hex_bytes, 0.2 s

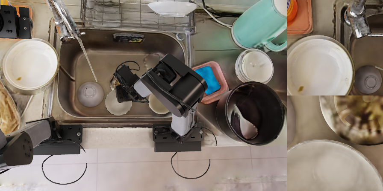R 23 939 172, -26 96 4, 95 25 19, 40. L -270 532 274, 0 90 44, 100 0 1, 92. Camera 1049, 12 98 18, 99 -12 0

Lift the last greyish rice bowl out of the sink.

87E6DF7C97B8842735869800800800800800800000
